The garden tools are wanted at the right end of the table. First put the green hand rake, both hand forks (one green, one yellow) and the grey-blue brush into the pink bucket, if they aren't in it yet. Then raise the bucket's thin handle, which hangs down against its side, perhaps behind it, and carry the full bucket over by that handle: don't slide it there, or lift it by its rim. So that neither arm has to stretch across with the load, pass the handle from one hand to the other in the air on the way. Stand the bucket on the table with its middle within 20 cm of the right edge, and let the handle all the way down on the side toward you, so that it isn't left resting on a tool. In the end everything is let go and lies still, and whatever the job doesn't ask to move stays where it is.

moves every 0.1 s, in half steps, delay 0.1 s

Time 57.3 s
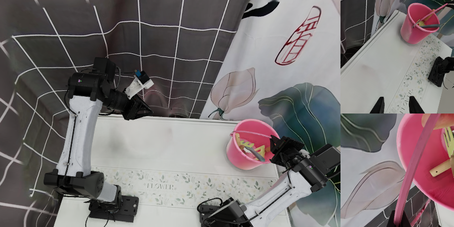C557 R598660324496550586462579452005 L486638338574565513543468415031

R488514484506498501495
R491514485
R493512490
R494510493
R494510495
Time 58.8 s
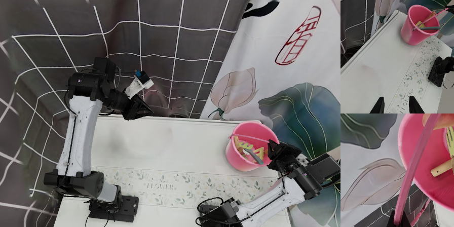C557 R596661321496546589465582456005 L486638338574565513543468415031

R501508498498502505495
R501508498498502505495
R501508498498502505495
R498508499498502505495
R498508499498502505495
R498508499
R499508497
R499508497
R499508497
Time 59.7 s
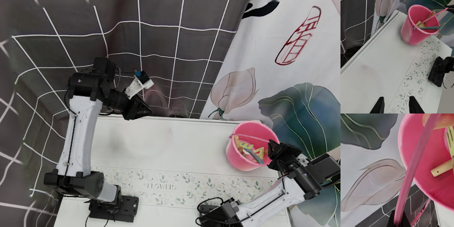C557 R597661321496546589464582456005 L486638338574565513543468415031

R496508498
R496508498
R499508497
R499508497497500503514
R499508497497500503507
R499504497
R508490501502500490500
R510480502505498483500
R510480502505498483500
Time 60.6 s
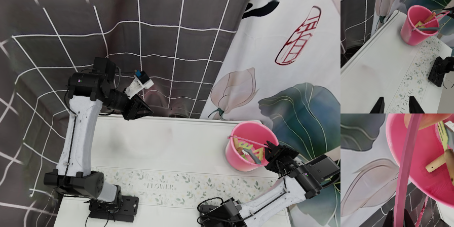C557 R595665320492548587456577454012 L486638338574565513543468415031

R509480504505498483500
R505494494495496487500
R498508484484492493500
R493512475477482492500
R488516468475474493500
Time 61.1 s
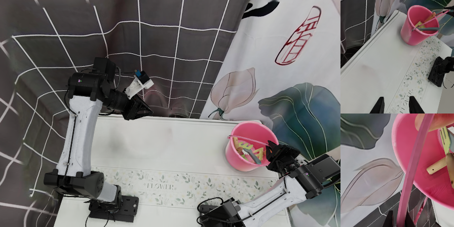C557 R596663320493550586463579452012 L486638338574565513543468415031

R489528456493476486500
R488538444512478479500
R482556437523484477500
R472566444528482477500
R468542468525482483500
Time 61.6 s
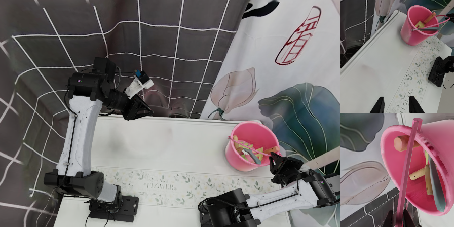C557 R598670310494552585476582448012 L486638338574565513543468415031

R470540478528484477500
R474548480529486474500
R479542484525490483500
R488548488527492479500
R494550495529492469500
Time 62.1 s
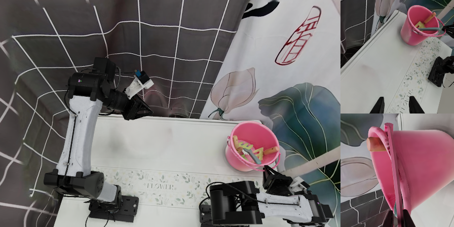C557 R596682303497543590492590457012 L486638338574565513543468415031

R495546496526494476500
R496552505526492476500
R497552516527488475500
R492552518524490480500
R491548520523490484500
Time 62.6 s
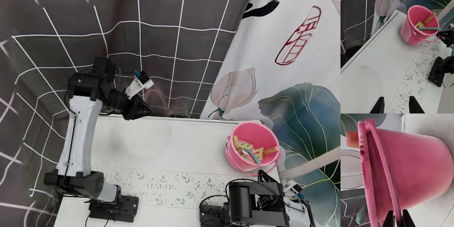C557 R595695302497532595506595468012 L486638338574565513543468415031

R491538520520490485500
R488534521517490492500
R486526518515492496500
R486518516514494498500
R485514513512496503500
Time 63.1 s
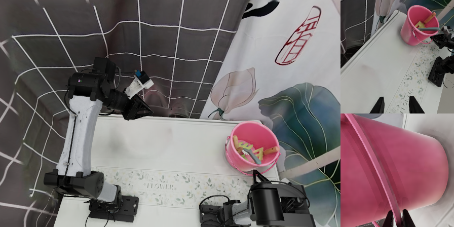C557 R595703304493526596518595476012 L486638338574565513543468415031

R481512513511496505500
R481508513510496507500
R480506511510496511500
R478506510509496515500
R475506511510496517500
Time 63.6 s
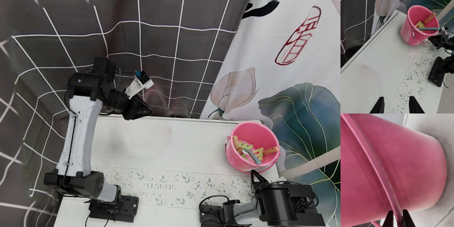C557 R594707306491524597522595479012 L486638338574565513543468415031

R478500510509498515500
R481496509509500515500
R482492507507502514500
R482492505506502516500
R482490505506502516500
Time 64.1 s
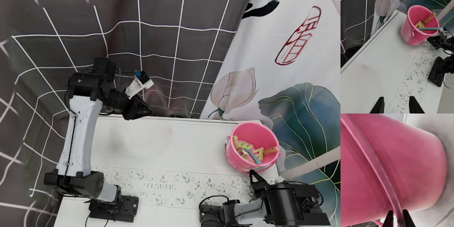C557 R593709306489523597522595480012 L486638338574565513543468415031

R482490505506500516500
R484490506506500516500
R487492505504500515500
R490494502504502511500
R496498500501502507500
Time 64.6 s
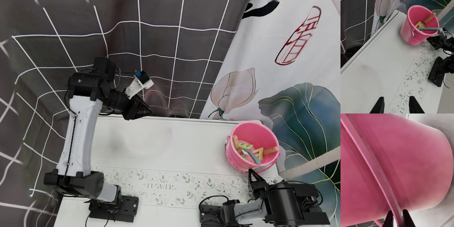C557 R592707307488520597518597482012 L486638338574565513543468415031

hold
hold
hold
hold
hold
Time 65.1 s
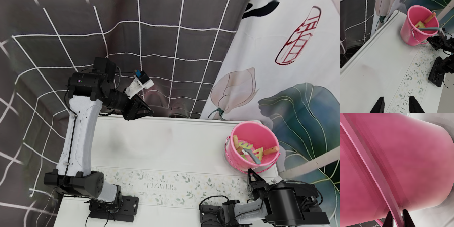C557 R591707307488519597515597483012 L486638338574565513543468415031

hold
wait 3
R494500493499496497512
R488498488497494497512
R483494479497490497507
R481488470498488495500
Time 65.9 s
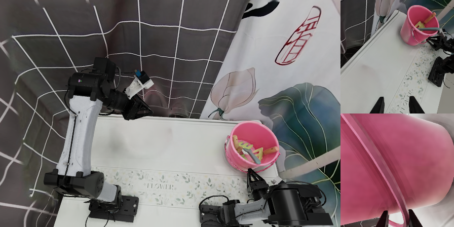C557 R591707307487519597515597483024 L486638338574565513543468415031

R484482462498490499500
R481478463499492502500
R482476468501492503500
R469470475501492503500
R463466479501494503500
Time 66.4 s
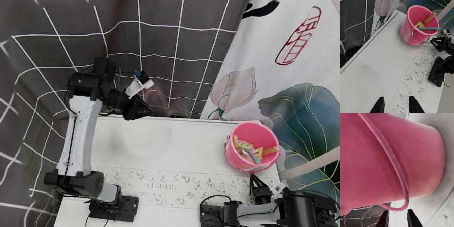C557 R591705300489519598515597483024 L486638338574565513543468415031

R463468486
R465472491498494499500
R470480498498494499500
R476486500499494502500
R482490501500494504500
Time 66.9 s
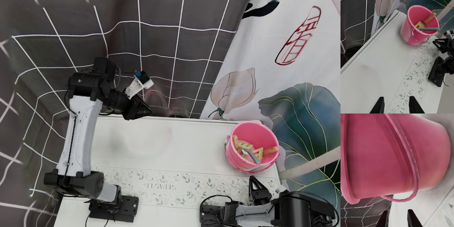C557 R589701298490519598517597483024 L486638338574566513543468415031

R485492500500494504500
R485492500500494504500
R485492500500494504500
R487494499
R492496499
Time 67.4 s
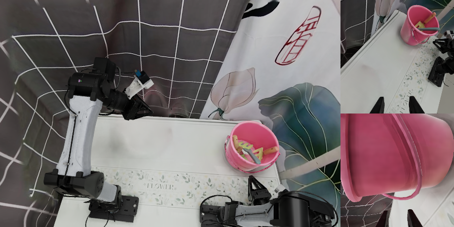C557 R587701298488519598516597483024 L486638338574566513543468415031

R494498499
hold
hold
hold
hold
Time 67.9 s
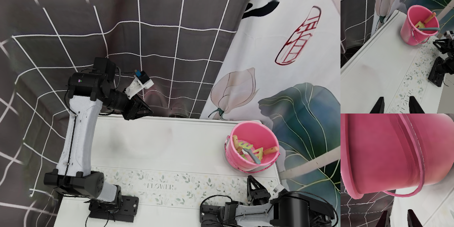C557 R586700298487519597515597483024 L486638338574566513543468415031

hold
hold
hold
hold
hold
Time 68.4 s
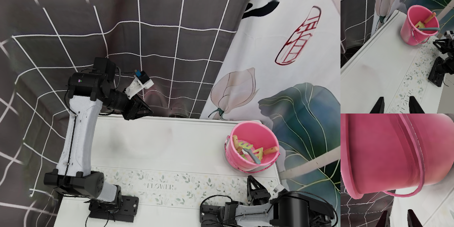C557 R586700298487519597515597483024 L486638338574566513543468415031

hold
hold
hold
hold
hold
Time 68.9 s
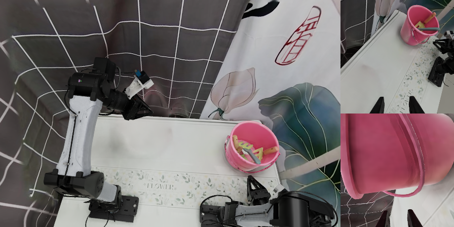C557 R586700298487519597515597483024 L486638338574566513543468415031

done
